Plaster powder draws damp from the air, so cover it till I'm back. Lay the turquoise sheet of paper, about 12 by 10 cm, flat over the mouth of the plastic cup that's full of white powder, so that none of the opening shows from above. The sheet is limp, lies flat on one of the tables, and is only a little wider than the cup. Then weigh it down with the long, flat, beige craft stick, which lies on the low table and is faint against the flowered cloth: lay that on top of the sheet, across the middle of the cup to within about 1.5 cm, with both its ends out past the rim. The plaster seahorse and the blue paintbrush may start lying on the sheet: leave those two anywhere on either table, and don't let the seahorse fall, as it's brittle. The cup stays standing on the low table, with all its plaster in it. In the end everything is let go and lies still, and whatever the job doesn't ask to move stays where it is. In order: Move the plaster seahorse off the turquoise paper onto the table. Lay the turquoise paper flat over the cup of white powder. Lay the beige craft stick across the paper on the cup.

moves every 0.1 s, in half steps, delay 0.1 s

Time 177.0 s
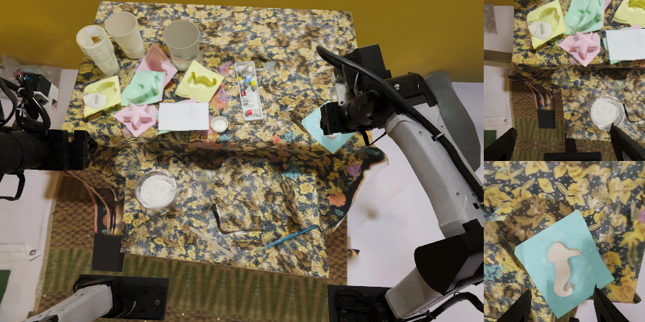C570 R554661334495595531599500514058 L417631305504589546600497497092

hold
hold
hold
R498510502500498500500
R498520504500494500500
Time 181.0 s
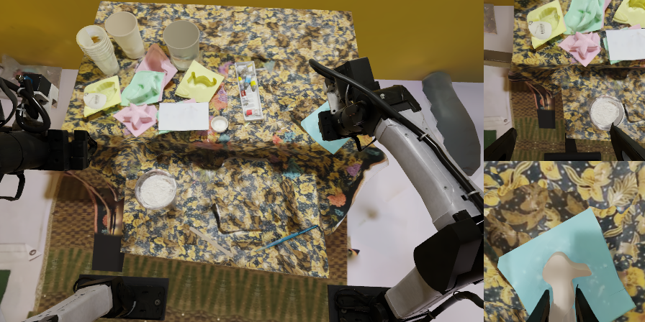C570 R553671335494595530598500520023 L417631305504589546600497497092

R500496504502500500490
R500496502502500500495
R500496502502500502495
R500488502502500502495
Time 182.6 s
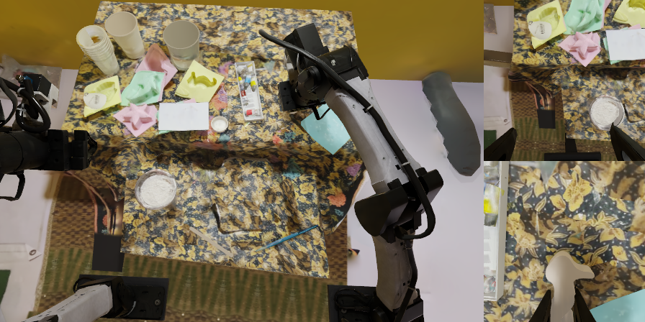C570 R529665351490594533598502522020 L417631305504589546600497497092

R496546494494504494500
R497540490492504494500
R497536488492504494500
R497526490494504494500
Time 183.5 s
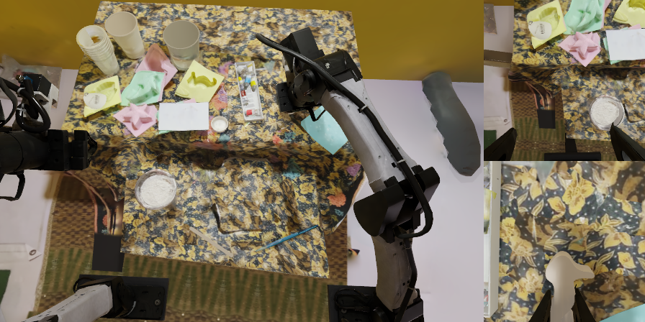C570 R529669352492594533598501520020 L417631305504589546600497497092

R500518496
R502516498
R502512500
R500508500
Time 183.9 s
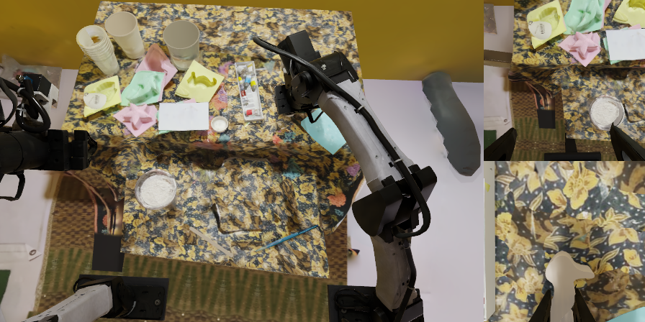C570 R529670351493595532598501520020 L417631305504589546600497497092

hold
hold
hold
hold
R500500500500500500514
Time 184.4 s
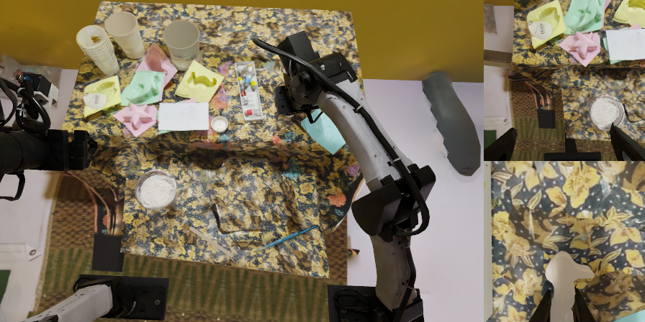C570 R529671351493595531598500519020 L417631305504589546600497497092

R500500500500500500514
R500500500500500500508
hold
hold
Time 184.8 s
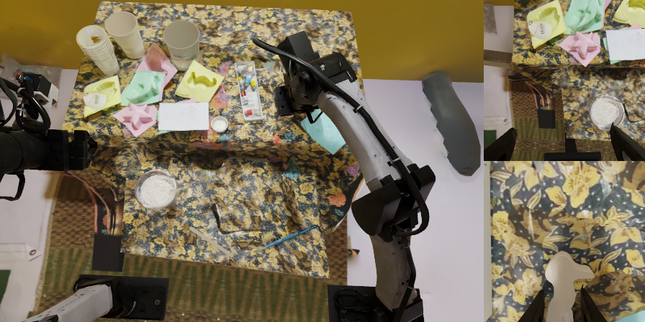C570 R529671351494595531598500519033 L417631305504589546600497497092

hold
R500490500
R500482502504500502500
R506464504508496504500
R512446503512494505500
R542438497519482509500
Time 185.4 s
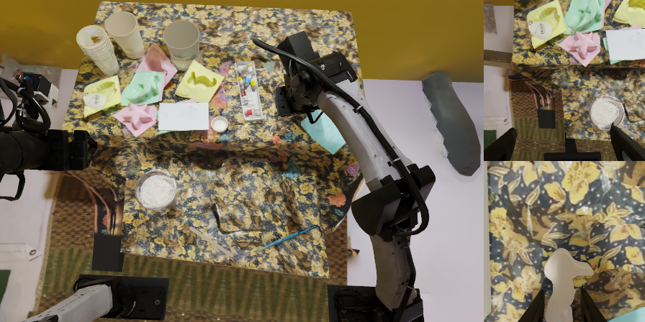C570 R529671350494595530598500520033 L417631305504589546600497497092

R568428490525470511500
R609428479527456512500
R629432474529446512500
R624444468527438512500
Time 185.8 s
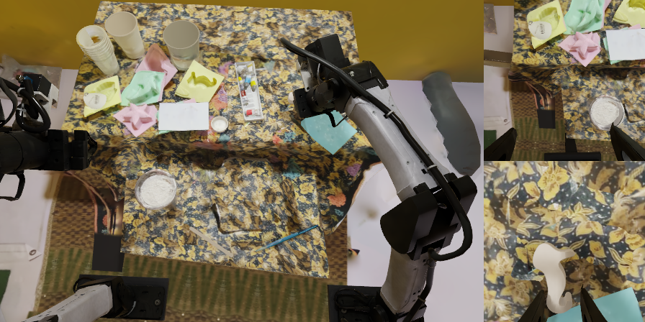C570 R538669350488592536596501528033 L417631305504589546600497497092

R608454465525434511500
R568462472523440511500
R539460478523448511500
R507458486521462509500
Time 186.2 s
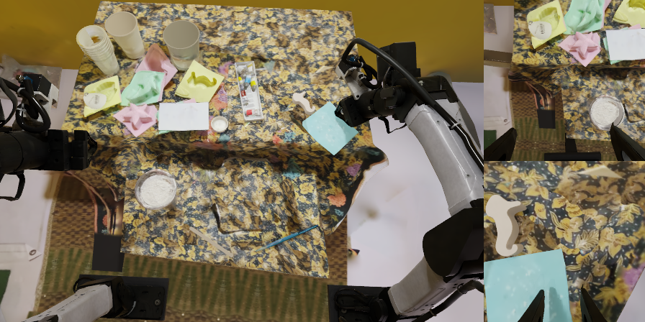C570 R562666346475589539587503550033 L417631305504589546600497497092

R491456490518474507500
R490454495516484507500
R494456494514490507500
R496456494512492507500
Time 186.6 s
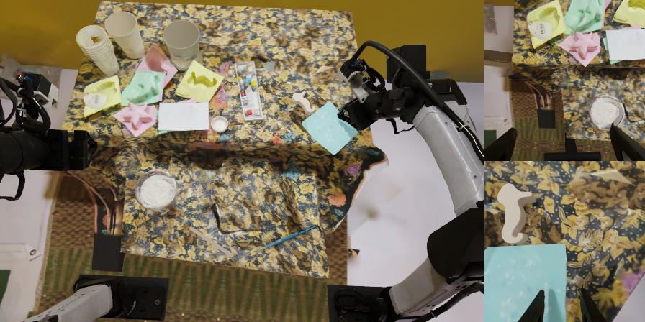C570 R563666345470587538581502559033 L417631305504589546600497497092

R496458496512494505500
R498464498510496505500
R500478498506498504500
R502494500
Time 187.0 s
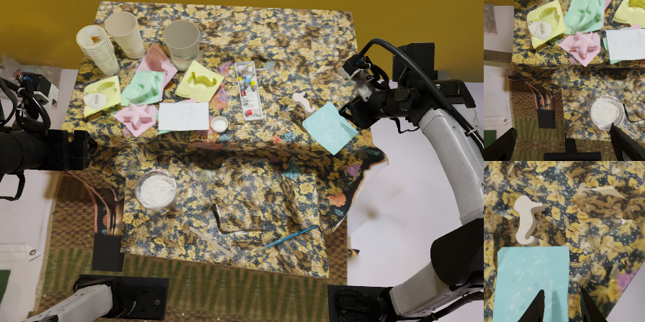C570 R562661344466584542579501561033 L417631305504589546600497497092

hold
R500504500
R500506500
R500504500
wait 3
R502510500
R504518500
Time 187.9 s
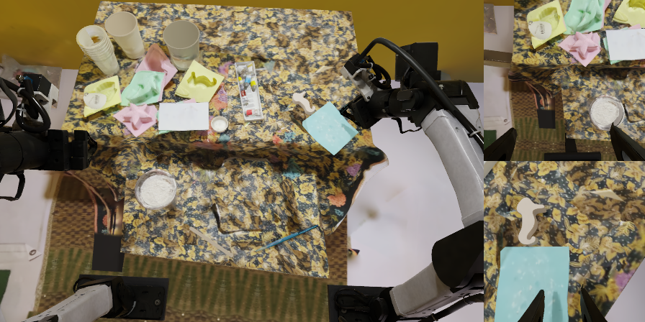C570 R562661344466584542579501562033 L417631305504589546600497497092

R510536499498504498500
R514546499
R514548497
R512544497498504498500
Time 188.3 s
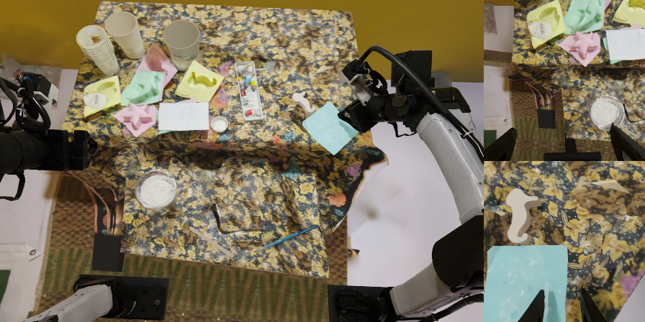C570 R563666345466584542579501561033 L417631305504589546600497497092

R508530498
R506520498
R506510500
R506508500
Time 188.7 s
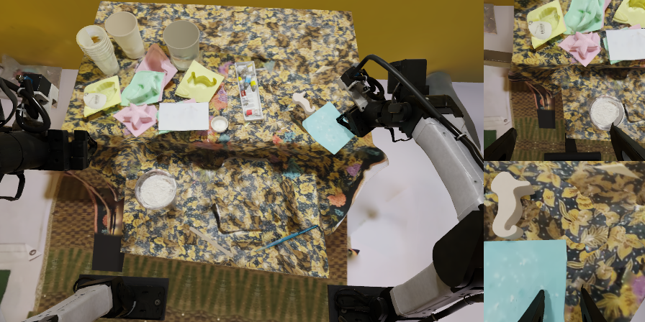C570 R563671344466584542579501561033 L417631305504589546600497497092

R508508500
R508508500
R506508500
R506508500
R506508500
R506506500
R506506500
R506506500
R506506500
R504506498
R504506498
R504506498
R504506498
R504504500
R504504500
R504504500
R504504500
R504504500
R504504500
R504504500
R502504500
R502504500
R502506500
R502506500
R502508500
R502508500
R502508500
R502510500
R502508500
R502508500
R502508500
R502508498
R502508500
R502508498
R502508498
R502508500
R502508500
R502508498
R502508500
R502508500500502498467
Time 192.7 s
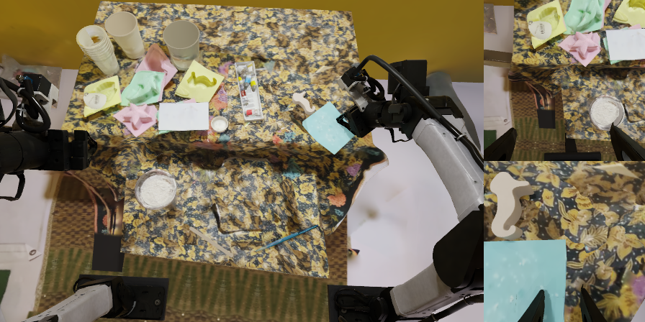C570 R563671344466584543579502561033 L417631305504589546600497497092

R502508500500502498467
R502512498498500498489
R498510496498500500491
R498508496498500500491
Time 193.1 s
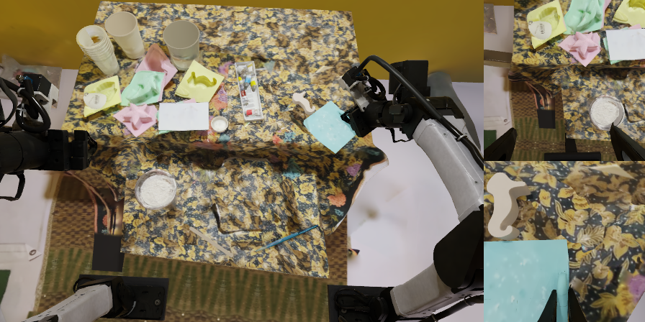C570 R564671345466583544580501560009 L417631305504589546600497497092

R498508496498500500491
R498508496
R498508496
R498508496
R498508496
R498508496
R498508496
R498508496
R498508496
R498508496
R498508496
R498508496
R498508496
R498508496
R498494496
R498480496
R498444498
R496410500
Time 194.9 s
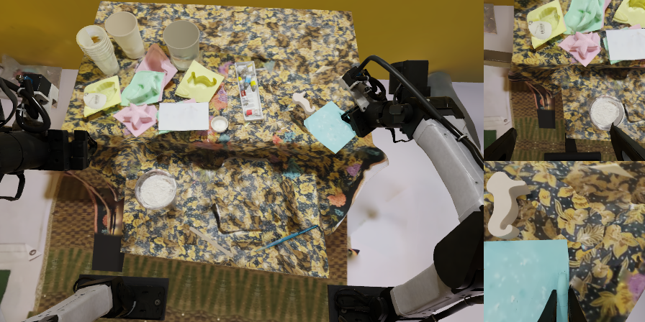C570 R564671345467584544580501560009 L417631305504589546600497497092

R474380504508496504491
R450358507518490507491
R413362483521486511491
R381370459521480511491
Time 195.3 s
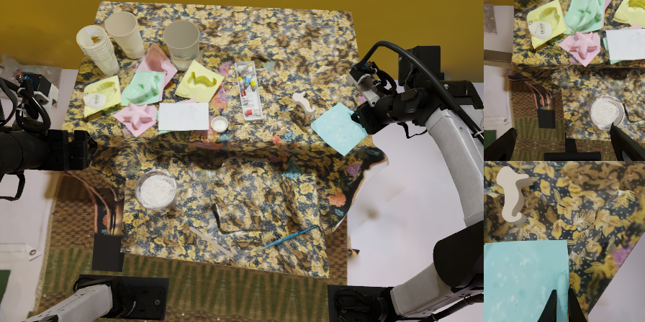C570 R566662340473589536582501557009 L417631305504589546600497497092

R360380434521476513491
R355378425527474514491
R354400413525474515491 L492500500
R354434401519472513491 L486500501
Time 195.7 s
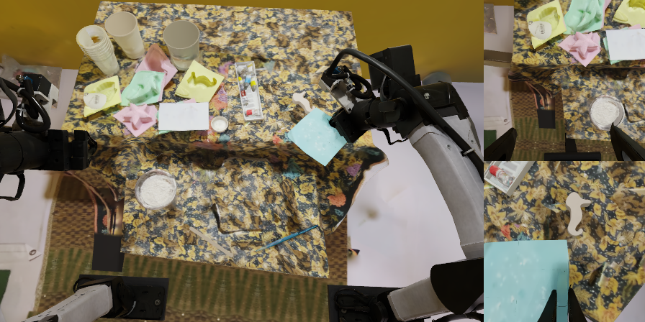C570 R548653330471589536575498567009 L417631305504589546600497497092

R352458397513472513491 L468500504
R353466395511472513491 L454500507
R355466395511474513491 L446498509
R359464394513476515491 L447490511504508500500
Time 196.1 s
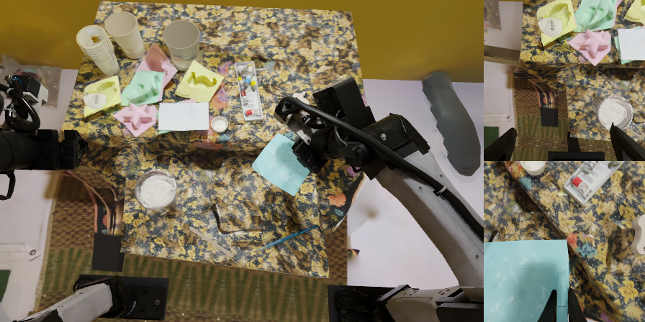C570 R529653315467588534564495576009 L412632305502590544600498500092

R361468394511478517491 L449482513508508500500
R363472394511480517491 L451480513508510500500
R363474394509480517491 L463480512508510500500
R363476392507480516491 L475480512508510500500
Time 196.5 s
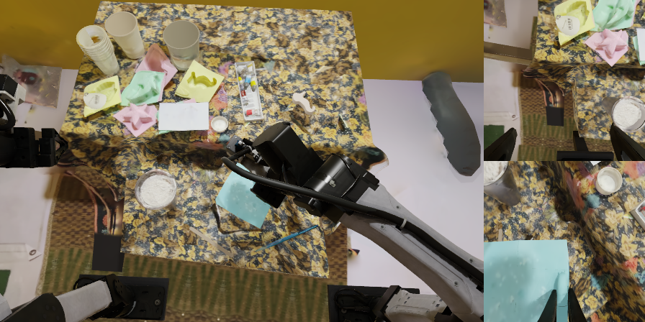C570 R507656299463587533553491584009 L402633305503590543600497501092

R363488392503480514491 L490480509508508500500
R359494394503480514491 L498480508508508500500
R354486397503480516491 L500482508508506500500
R348470397503480520491 L500482506508504500500
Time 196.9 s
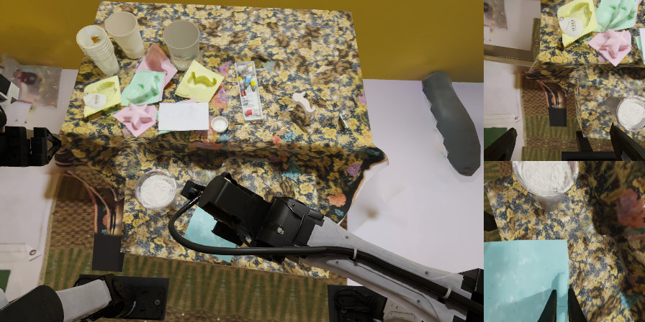C570 R489662282462587531542487590009 L399633306504590543600496498092

R349464415503480522491 L500482506506502500500
R353464429501482522491 L500482506506502500500
R362464472501484522491 L500486506
R368462504499486522491 L500494504
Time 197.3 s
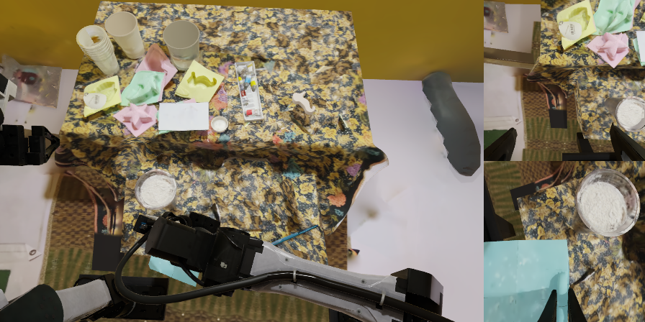C570 R466667270459586530533484593009 L399632307504589545600497497092

R379462525497488520491
R386462535497486518491
R407458528497486518491
R423456513497484518491
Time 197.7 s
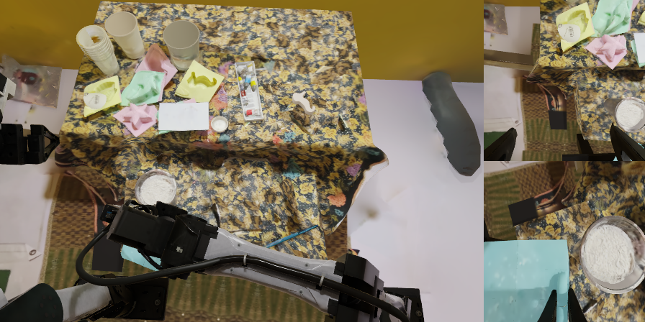C570 R450670277458585531533482593009 L399631307505589546600496497092

R445450489495484518491
R455446477495484520491
R466448472493484518491
R466450472493486518491
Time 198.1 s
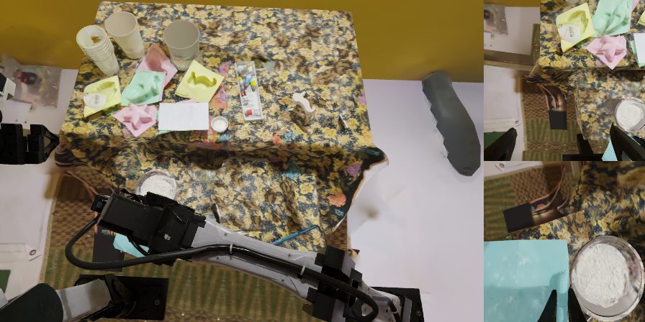C570 R446670281458585532532481593009 L399631307505589546600496497092

R466450472493486518491
R468452474493486518491
R474460475493488514491
R481474479495490510491
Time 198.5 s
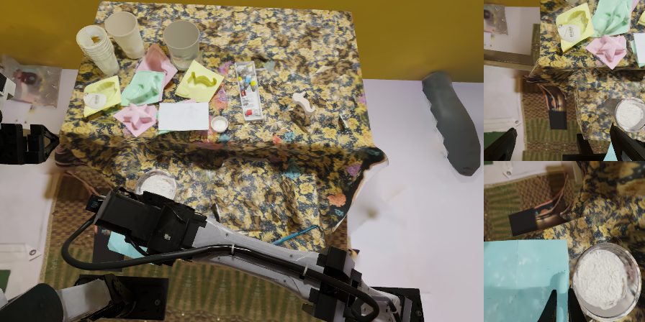C570 R444667280454584530531483594009 L399631307505589546600496497092

R487480485496494508491
R495494490
R498496496
hold
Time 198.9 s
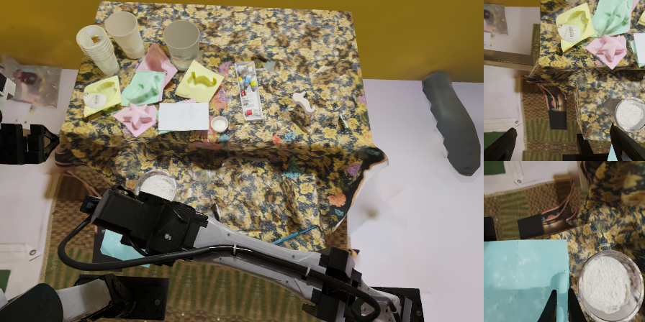C570 R442664278450582526528487595009 L399631307505589546600496497092

hold
hold
hold
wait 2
R504500498
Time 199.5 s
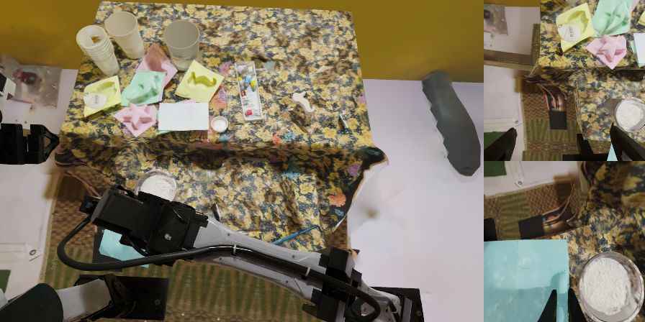C570 R442664278449582526528487595009 L399631307505589546600496497092

R504498498
R502494498
R500490498
R500488498
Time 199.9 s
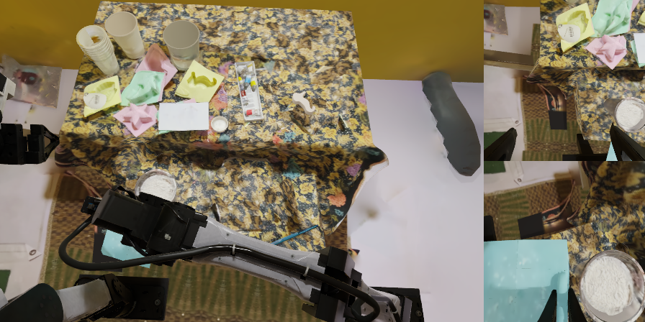C570 R442665278450583526528487595009 L399631307505589546600496497092

R500490498
R502490508
R505490520498502502491
R513492543492504504491
R516492565490506505491
R523496589490506505491
R522500599492504506491
R521520589494500502491
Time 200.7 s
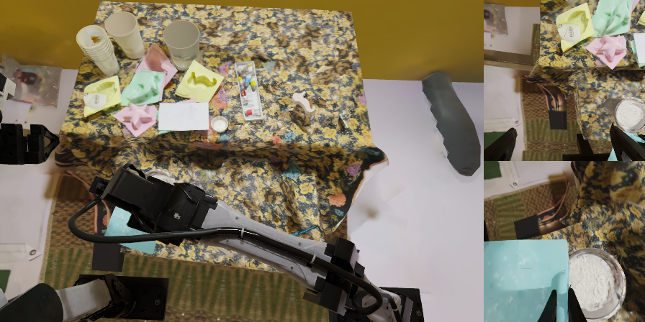C570 R446663287449582525532491594009 L399631307505589546600496497092

R519532581
R512538569
R508542566
R505546554496496496491
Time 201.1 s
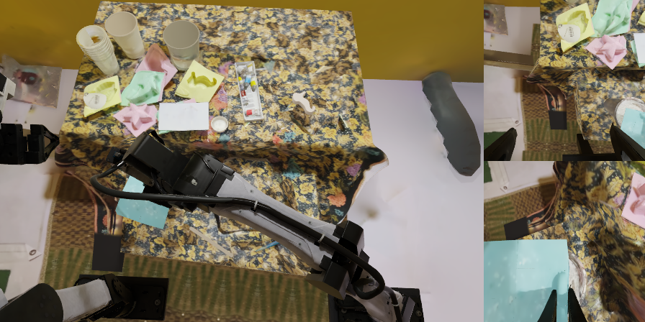C570 R450662299448581525533492594009 L399631307505589546600496497092

R505546546496496496491
R504542534496498494491
R502538528496498496491
R497536522
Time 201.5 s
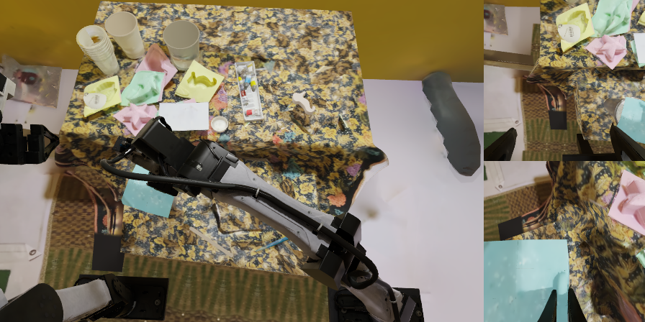C570 R451663305447582524532492594009 L399631307505589546600496497092

R497538518
R497538518
R497536516
R497538518
R497538518
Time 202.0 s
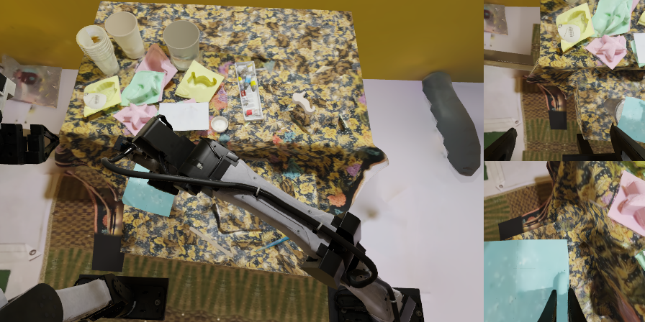C570 R451664305447581524531493595009 L399631307505589546600496497092

R499534514
R500518508
hold
R498492500
